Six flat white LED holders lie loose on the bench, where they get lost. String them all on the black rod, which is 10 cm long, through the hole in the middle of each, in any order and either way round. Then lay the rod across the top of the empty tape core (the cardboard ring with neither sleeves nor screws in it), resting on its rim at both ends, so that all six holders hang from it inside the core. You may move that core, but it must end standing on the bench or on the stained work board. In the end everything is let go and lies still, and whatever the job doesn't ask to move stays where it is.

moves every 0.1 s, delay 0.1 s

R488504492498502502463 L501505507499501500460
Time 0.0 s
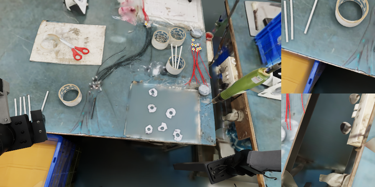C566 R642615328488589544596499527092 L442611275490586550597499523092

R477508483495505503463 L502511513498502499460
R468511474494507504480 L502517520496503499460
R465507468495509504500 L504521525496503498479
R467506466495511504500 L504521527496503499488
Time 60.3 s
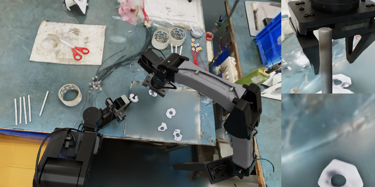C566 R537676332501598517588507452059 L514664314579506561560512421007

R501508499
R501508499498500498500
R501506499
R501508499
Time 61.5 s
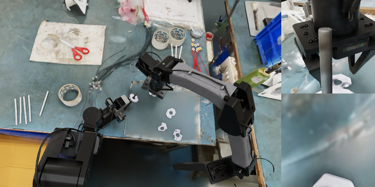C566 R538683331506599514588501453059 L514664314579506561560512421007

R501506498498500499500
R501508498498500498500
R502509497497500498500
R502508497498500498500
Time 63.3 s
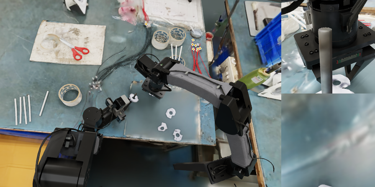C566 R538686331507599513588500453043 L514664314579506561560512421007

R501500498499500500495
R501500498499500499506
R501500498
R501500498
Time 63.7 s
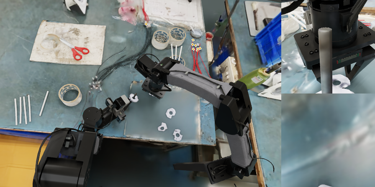C566 R538686331507599513588499453043 L514664314579506561560512421007

R501500498
R501500498
hold
R501500498
R501500498
R501500498
R501500498
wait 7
R498485500502500503500
R496471501505501506500
R490450493507503509500
R483430485510505513500
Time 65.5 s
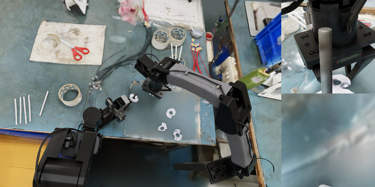C566 R538685331508599512588499453043 L514664314579506561560512421007

R479415475511508516500
R481431478510506514500
R482436471508507514500
R485439468507510514500
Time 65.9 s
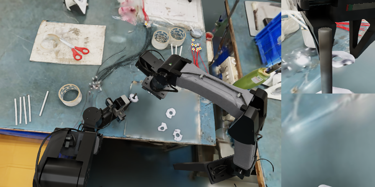C566 R533667325498598520586512450043 L514664314579506561560512421007

R485432462507512516500
R470428465507512519500
R457429473506513521500
R460449486505512517500
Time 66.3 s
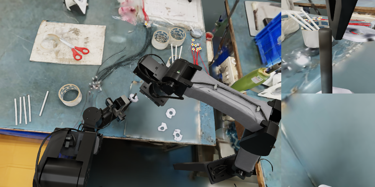C566 R526652315489596524580523444043 L514664314579506561560512421007

R472475492502510511500
R484501495498508503500
R487506497498506501500
R488501498500504503500
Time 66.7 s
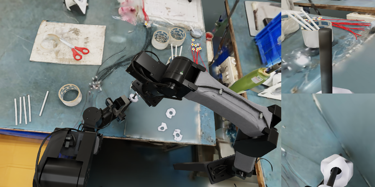C566 R518643312482594528572532438043 L514664314579506561560512421007

R490498497501502503500
R491498498501501503500
R491501499
R491501499
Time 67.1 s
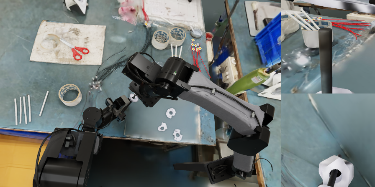C566 R517645312484595527571530436043 L514664314579506561560512421007

R491498499501501503500
R491498499501500503500
R492497499502500503500
R492495498502500504500
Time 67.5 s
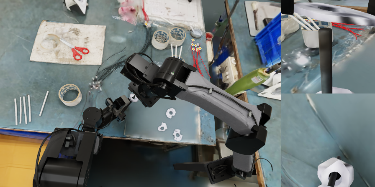C566 R516647312485595526571529436043 L514664314579506561560512421007

R492494498502500504500
R492494498502500504500
R492494498502500504500
R492494498502500504500
R492494498502500504500
R493494499502500504500
R494494501502501504500
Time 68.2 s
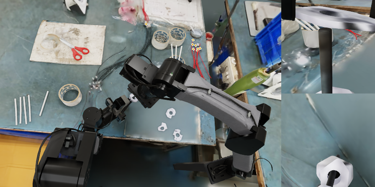C566 R516647312485595526572529436043 L514664314579506561560512421007

R496495502502501503500
R497495502502501503500
R497495502501500503500
R497495502501500503500
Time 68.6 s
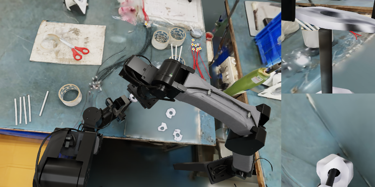C566 R516647311485595526571529436043 L514664314579506561560512421007

R497495502501500503500
R497495502501500503500
R497495501501500503500
R497495501501500503500
R497495502501500503500
R497495502501500503500
R497495501501500503500
R497495501501500503500
R497495501501500503500
R497495502501500503500
R497495501501500503500 L500500500502500501494
R497496500 L500500500503500502494
R497496500 L500500500503500502494
R498496500 L500500500503500502494
R498496500
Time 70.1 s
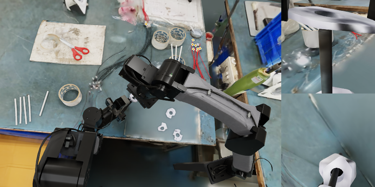C566 R515647312484595527571530436043 L514664314579506561560513421007

R498496500
R498496500
R498496500
R498496500
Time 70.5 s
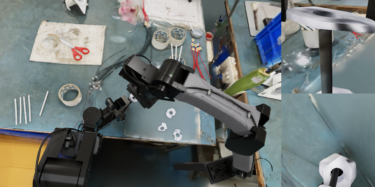C566 R515647312484595527571530436043 L514664314579506561560514421007

R498496499
R499496499
R500497499
R500497499
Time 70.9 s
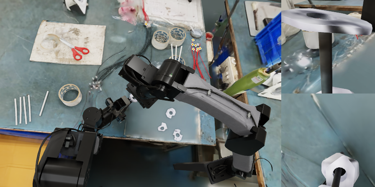C566 R515647312483595527571531436043 L514663314579506561559515421007

R501497499
R501496499
R501497499
R501496499
R501496499
R501496499
R501496499
R501496499
R501495499
R501495499
R501495499
R501495499
R501495499
R501495499
R501495499
R501495500
R501498500
R500501500
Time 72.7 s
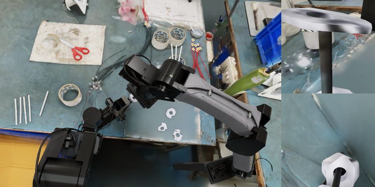C566 R515646312483595527570531436043 L514663314579506561559515421007

R500504500499500499500
R499505501
R499507501
R498509501499500498500
R498509501
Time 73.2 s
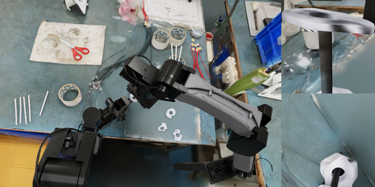C566 R515647312483595527571531436043 L514663314579506561559515421007

R498507501
R498506502
R497506502
R497506502
R497506502
R497506502
R497506502
R497506502
R497506502
R497506502
R497506502
R498508502
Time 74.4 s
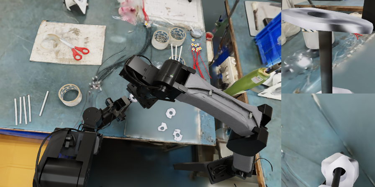C566 R515646312483595528570531436043 L514663314579506561559515421007

R499509501
R499510501
R499510501
R499510501
R499510501
R499510501
R499509501
R499506501
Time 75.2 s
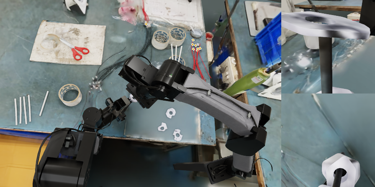C566 R514647312483595527571531436043 L514663314579506561559515421007

hold
hold
R501498500
R501498500
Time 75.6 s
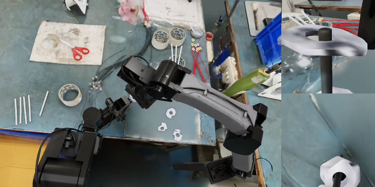C566 R514649312484595527571530436043 L514663314579506561559515421007

R501503500499500499500
R500509500499500498500
R500513500498500497500
R500517499498500496500
R500513499498500497514
R501507499499500498514
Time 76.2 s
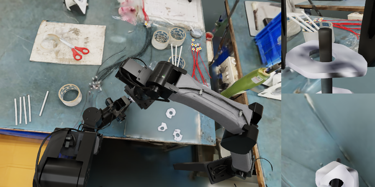C566 R514652312487596526572527436045 L514663314579506561560515421007

R501502499499500499509
hold
hold
R502502498
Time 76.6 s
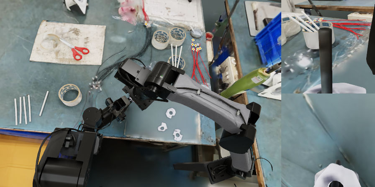C566 R513653312487596525572527436056 L514663314579506561560515421007

R511500508
R519498517
R533498513499497499500
R545498507499493498500
R539492501500492501500
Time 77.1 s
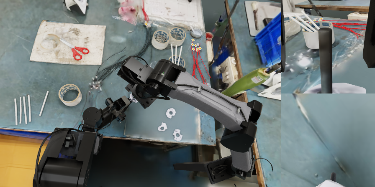C566 R519656314491597523573522435056 L514663314579506561560515421007

R525483490503488506500
R520488479503485506500
R520496474502484504500
R518498474502480504500
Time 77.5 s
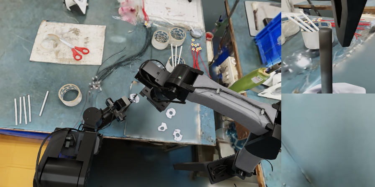C566 R531657310492597521578520441056 L514663314579506560559515421007

R513499474503476504500
R511499474503472504500
R508498475503470504500
R506497479503470504500
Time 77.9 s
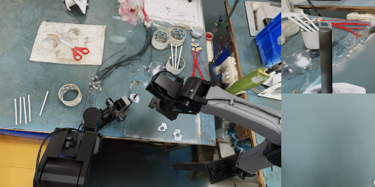C566 R538660302490598519589518457056 L514663314579506560559515421007

R505497480503469504500
R505498480503469504500
R506499479503469504500
R506502479502469504500
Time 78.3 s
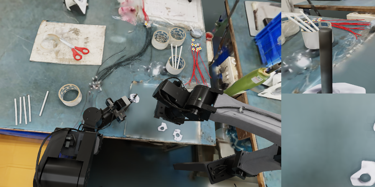C566 R542662297486598515597517482056 L514663314579506560559515421007

R506505479502469503500
R504509483501474502500
R502510486500479501500
R500509489500484501500
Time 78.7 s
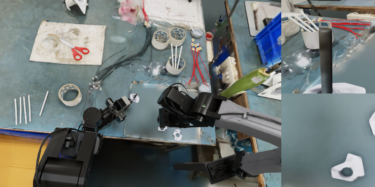C566 R546666292485598511599514506056 L514663314579506560559515421007

R499507492500488502500
R499508493499491501500
R500509494498493500500
R500510494498495500500
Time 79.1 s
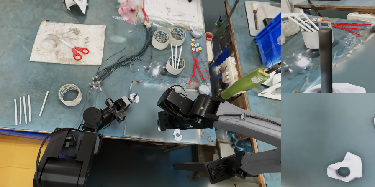C566 R546667290485598510598513514056 L514663314579506560559515421007

R500513494497496499500
R501514494497496498500
R501512494498496499500
R501508495498497500500
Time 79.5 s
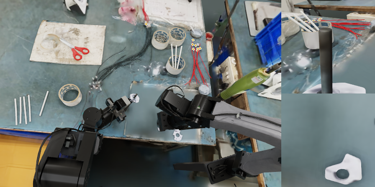C566 R546670290487599508598511515056 L514663314579506560559515421007

R500505495499497501500
R500505495499497501500
R500505495499497501500
R500505495499497501500
R501505495499497501500
R501505495498497501500
R501503495499497501500
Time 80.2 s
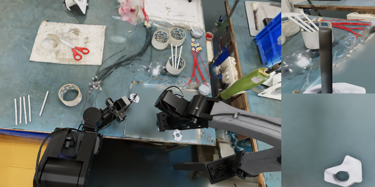C566 R546671290488599508598511516056 L514663314579506560559515421007

R500502496
R500502497
R500501497
R500501497
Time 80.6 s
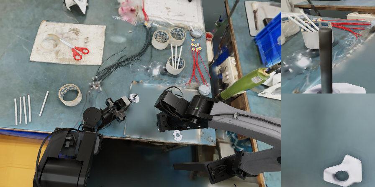C566 R546671290488599507598511517056 L514663314579506560559515421007

R500501496
R500501496
R500501496
R500501497
R501501497
R501501497
R500501497
R500500498
R500500498
R500500498
R500500498
R500500498
R500500498
R500499498
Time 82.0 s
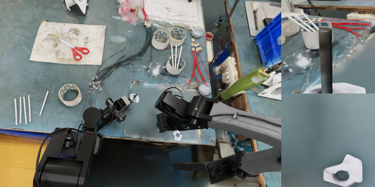C566 R546672289488599507598511517056 L514663314579506560559515421007

R500498499
R500498499
R500498500
R500500500500500500500
R500503501499499499500
R500505502
R500508503499499497500
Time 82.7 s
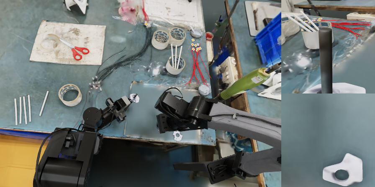C566 R546673289488599506598511519056 L514663314579506560559515421007

R500510503498499496500
R500511504498499496500
R499508505
R498506505499500498500
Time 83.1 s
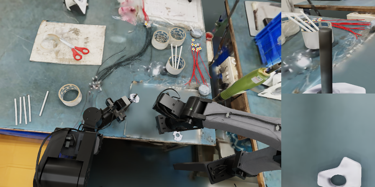C566 R547676288491600504598508520056 L514663314579506560559515421007

R498504505
R498506504499501498500
R498506504499501498500
R498505504
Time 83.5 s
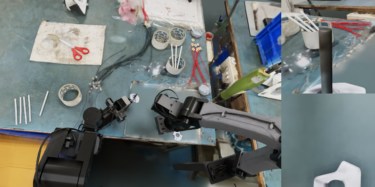C566 R547679288494600502598506521056 L514663314579506560559515421007

R498505504499501498500
R499505505
R499505504499501498500
R499505504
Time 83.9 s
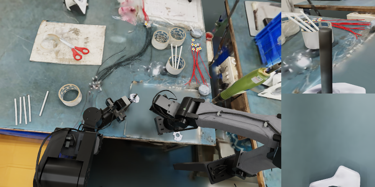C566 R548681288496600501598504521056 L514663314579506560559515421007

R499507504499501498500
R499506504
R500507503499501497500
R501507503499501497500
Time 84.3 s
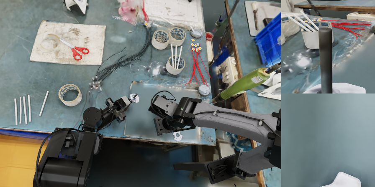C566 R548683288498600500598502521056 L514663314579506560559515421007

R501506503499501497500
R501506504499501497500
R501505504499502497500
R501505504499501497500
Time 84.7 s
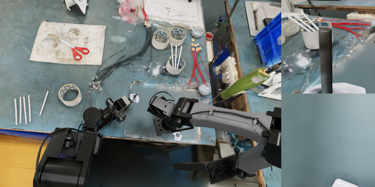C566 R549685288501600499598500521056 L514663314579506560559515421007

R501505504499501497500
R500500500500500500500
hold
hold
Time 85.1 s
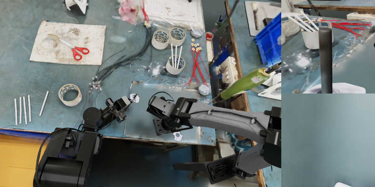C566 R548686288501600498598499521056 L514663314579506560559515421007

hold
R501500500500500500495
R501500500500500500495
R501500500500500500492
R501500500500500500492
R501500500500500500492
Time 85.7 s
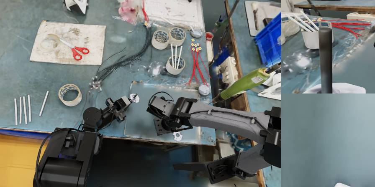C566 R548686288501600499598499521048 L514663314579506560559515421007

R501500500500500500492
R501500500500501500492
R500500500500501500492
R500500500500501500495
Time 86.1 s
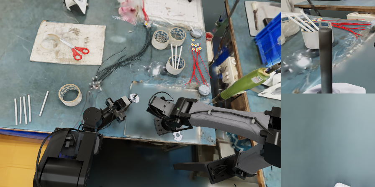C566 R549686288501600499598499521041 L514663314579506560559515421007

R500500500500501500495
R501500500500501500506
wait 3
R497488502502501504500
R493476504504501508500
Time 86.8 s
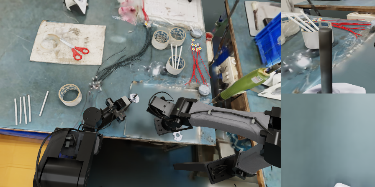C566 R549686288501600499598499521041 L514663314579506560559515421007

R484458510506507511500
R474444517508512514500
R468441522507519512500
R468443524505524510500
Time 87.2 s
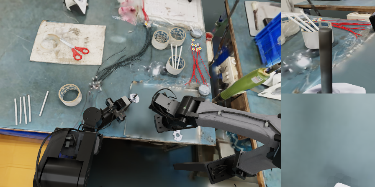C566 R543677290491599504598508517041 L514663314579506560559515421007

R474449521503527507500
R481457519501528504500
R484465518500529501500
R485469518499529500500
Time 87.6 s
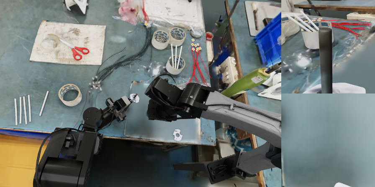C566 R531660298478597512597522495041 L514663314579506560559515421007

R484471519500529501500
R484472518500529502500
R484474517500529503500
R484476517500529503500
